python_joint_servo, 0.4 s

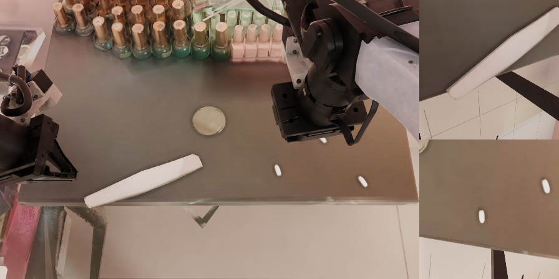R joints 18 97 80 -65 1 6, 325 -125 135, 16 3 -99, 21 -98 0, 33. L joints 9 96 64 -64 34 11, 277 185 92, 1 -56 -83, 0 -83 56, 2. Camera 3 3 703, 47 -1 -88, 1 -100 2
right.servo_j([0.317, 1.692, 1.404, -1.130, 0.022, 0.106])
right.gripper.move(0.033)
left.servo_j([0.165, 1.681, 1.112, -1.110, 0.588, 0.199])
left.gripper.move(0.002)

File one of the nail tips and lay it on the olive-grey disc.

right.servo_j([0.348, 1.795, 1.350, -1.023, -0.004, 0.096])
left.servo_j([0.204, 1.848, 1.161, -1.119, 0.711, 0.341])
left.gripper.move(0.001)
